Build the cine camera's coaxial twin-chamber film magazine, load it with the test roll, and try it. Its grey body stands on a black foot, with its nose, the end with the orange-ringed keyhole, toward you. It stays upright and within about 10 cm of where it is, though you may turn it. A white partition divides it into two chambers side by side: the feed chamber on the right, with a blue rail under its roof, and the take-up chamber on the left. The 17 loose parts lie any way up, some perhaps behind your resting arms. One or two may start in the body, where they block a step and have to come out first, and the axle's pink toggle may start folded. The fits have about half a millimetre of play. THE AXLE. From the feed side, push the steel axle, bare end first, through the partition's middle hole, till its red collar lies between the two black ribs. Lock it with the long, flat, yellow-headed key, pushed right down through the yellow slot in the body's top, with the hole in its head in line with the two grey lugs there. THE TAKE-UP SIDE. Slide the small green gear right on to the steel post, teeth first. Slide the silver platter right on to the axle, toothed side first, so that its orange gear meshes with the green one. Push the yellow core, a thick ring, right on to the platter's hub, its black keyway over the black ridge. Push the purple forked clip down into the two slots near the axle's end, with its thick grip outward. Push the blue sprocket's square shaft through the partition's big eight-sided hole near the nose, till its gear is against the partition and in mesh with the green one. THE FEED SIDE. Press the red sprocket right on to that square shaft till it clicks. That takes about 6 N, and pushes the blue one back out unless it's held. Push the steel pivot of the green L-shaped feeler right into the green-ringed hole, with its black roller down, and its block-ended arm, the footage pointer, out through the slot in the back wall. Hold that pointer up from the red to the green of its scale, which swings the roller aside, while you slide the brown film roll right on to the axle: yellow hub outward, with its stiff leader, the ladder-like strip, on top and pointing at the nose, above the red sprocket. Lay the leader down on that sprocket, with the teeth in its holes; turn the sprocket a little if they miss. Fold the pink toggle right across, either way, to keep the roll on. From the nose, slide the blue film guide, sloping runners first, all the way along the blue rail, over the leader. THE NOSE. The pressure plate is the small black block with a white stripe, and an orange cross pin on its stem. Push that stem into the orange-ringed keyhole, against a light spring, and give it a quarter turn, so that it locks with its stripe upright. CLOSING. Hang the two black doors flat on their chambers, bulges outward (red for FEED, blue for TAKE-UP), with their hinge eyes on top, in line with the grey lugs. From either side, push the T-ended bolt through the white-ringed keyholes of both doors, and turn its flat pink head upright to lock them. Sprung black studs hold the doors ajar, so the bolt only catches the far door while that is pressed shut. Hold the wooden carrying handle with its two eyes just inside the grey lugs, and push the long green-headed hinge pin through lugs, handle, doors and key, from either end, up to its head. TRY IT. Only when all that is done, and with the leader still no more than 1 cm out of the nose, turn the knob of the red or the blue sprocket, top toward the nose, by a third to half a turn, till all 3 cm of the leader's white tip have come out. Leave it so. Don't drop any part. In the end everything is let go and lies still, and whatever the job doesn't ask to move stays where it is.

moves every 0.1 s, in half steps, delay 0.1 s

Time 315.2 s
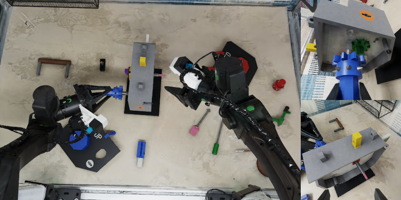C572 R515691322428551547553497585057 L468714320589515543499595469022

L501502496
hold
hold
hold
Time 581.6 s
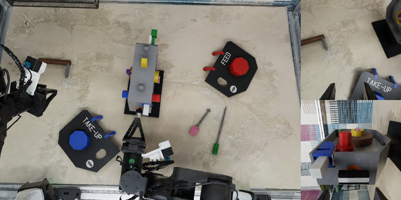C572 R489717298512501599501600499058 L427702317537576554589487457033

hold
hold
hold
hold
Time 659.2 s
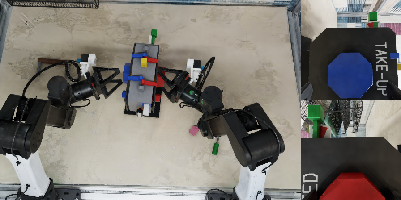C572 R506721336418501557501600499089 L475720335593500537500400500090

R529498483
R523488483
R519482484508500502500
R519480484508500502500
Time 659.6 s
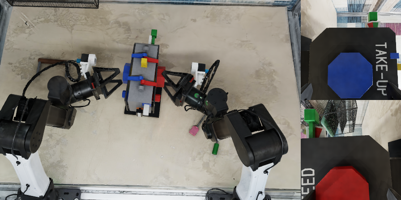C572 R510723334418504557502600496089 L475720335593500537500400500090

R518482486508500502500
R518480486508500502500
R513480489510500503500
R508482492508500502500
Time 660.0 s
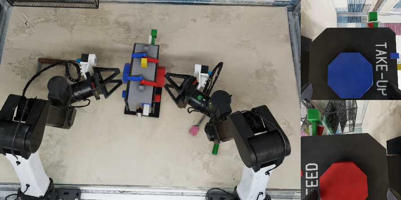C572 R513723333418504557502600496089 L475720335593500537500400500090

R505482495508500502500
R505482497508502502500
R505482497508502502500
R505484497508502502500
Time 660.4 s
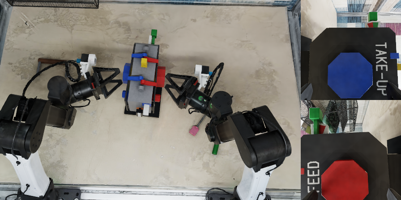C572 R513723332418503557502600497089 L475720335593500537500400500090

R504486499506502502500
R504490501
R504494501
hold
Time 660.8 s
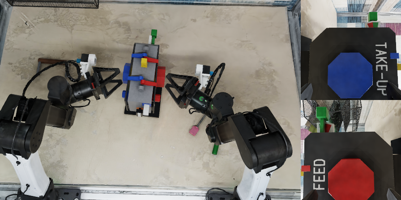C572 R513720332418500557501600500089 L475720335593500537500400500090

hold
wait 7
R516508517488506491500
R532514534476512481500
R539524541466518472500
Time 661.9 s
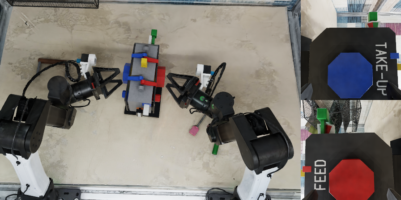C572 R515720333419505559503600496089 L475720335593500537500400500090

R535538547461518467500
R528564536454518463500
R530586527449518459500
R528590512450516456500
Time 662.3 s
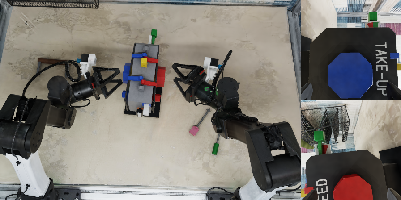C572 R520722339426525563516597481089 L475720335593500537500400500090

R526582503452512454500
R529570491455510453500
R532562482457508453500
R535556468457504453500
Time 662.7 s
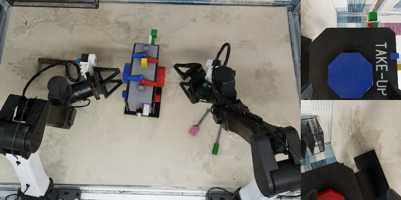C572 R524731340438551559533586460089 L475720335593500537500400500090

R536552458457502451500
R535542447457498451460
R537536439457496451460
R539526430457492451460
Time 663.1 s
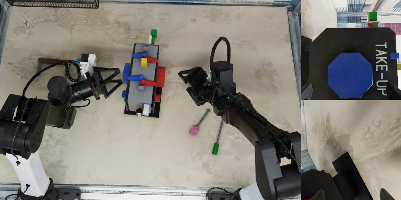C572 R529736336451573549548569446050 L475720335593500537500400500090

R542520422457490451480
R544512414455488453490
R543506408455486453500
R545498402455484453500
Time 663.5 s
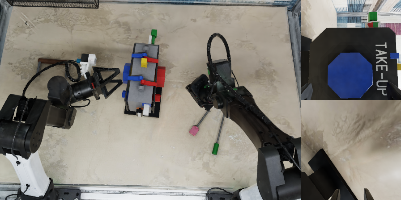C572 R535737327466588532562547437031 L475720335593500537500400500090

R546494398455482453500
R536494419464486464500
R533494422466486466500
R528494425467486468500
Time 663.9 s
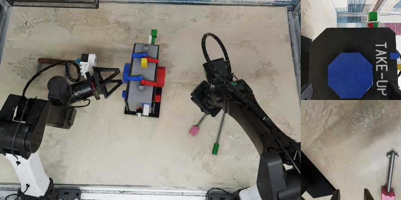C572 R539736317479596516572526436031 L475720335593500537500400500090

R522490431469486469500
R519502443474488474500
R517512453479492478500
R515522459480494480500
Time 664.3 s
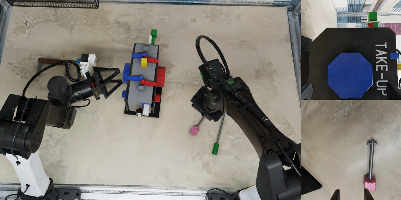C572 R541735311488599507577514438031 L475720335593500537500400500090

R512524462482494483500
R512528462482494483500
R515534460480494482500
R515536460478494482500
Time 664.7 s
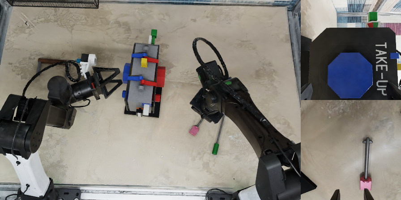C572 R541736310491599506579511439031 L475720335593500537500400500090

R514536462479494484500
R514530464481496487500
R513522468483496487500
R510518472485496488500
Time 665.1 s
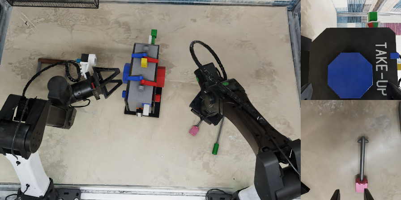C572 R542738308493600503579508439031 L475720335593500537500400500090

R509518473485496488500
R509518473484496490500
R511514476486498490500
R509506484491498494500
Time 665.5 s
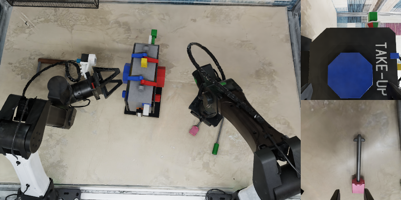C572 R542740306496600498580502440031 L475720335593500537500400500090

R504500493
hold
hold
hold
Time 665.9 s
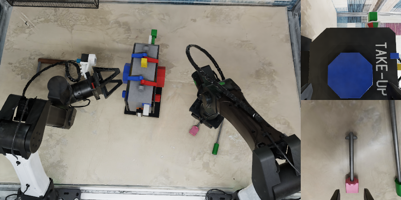C572 R543740304498600496581499441031 L475720335593500537500400500090

R497498503
R497498503
R497498503
R497498503
R499498504
R499498504
R499498504
R497516503501502502487
R498532501501502502487
R498534501499502502492
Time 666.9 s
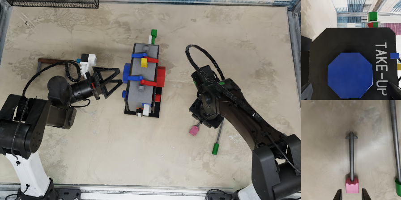C572 R543741305498600497581500441019 L475720335593500537500400500090

R499540496
R499538496
R500536494
R500534492
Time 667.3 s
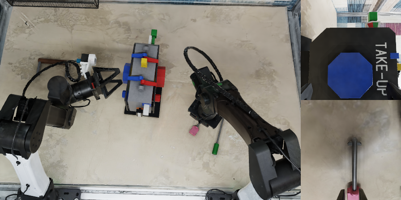C572 R543745305498600496581499441018 L475720335593500537500400500090

R500528494
R500528494
R500528494
R501530490
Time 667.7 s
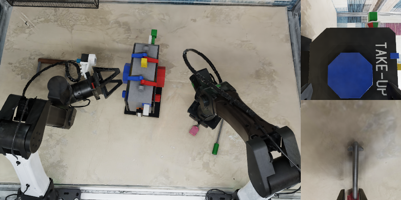C572 R543748306498600497581500441018 L475720335593500537500400500090

R501524490
R501518490
R500514492
R501512490
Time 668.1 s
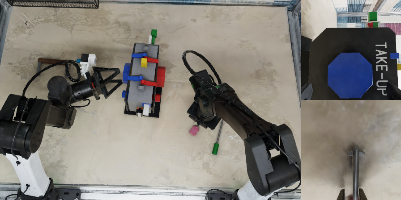C572 R543750306498600497581500441018 L475720335593500537500400500090

R501512488
R501512488
R501510490
R499506496
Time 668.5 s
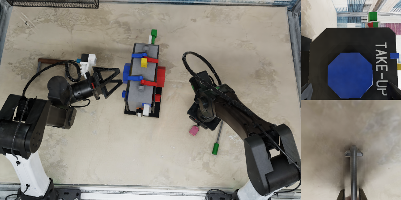C572 R543751305498600496581499441018 L475720335593500537500400500090

R497504497
hold
R499500498500500500481
R501500498500500500481
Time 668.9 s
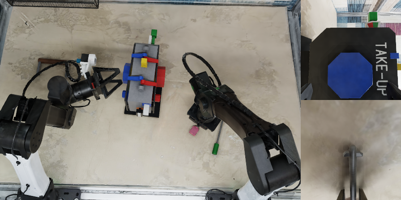C572 R543751304498600496581499441006 L475720335593500537500400500090

R500500500500500500494
R500500500500500500494
R500500500500500500494
R500476500
R500454500
R500432500
R499414504
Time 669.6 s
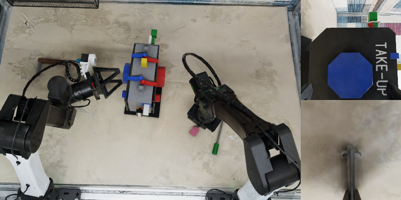C572 R543750303499600493580497441006 L475720335593500537500400500090

R498424506
R499444502
R501466496
R501474498
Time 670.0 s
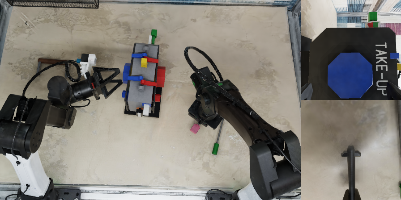C572 R543743304498600494580498441006 L475720335593500537500400500090

R499476504
R498476508
R498476508506500502494
R498480508
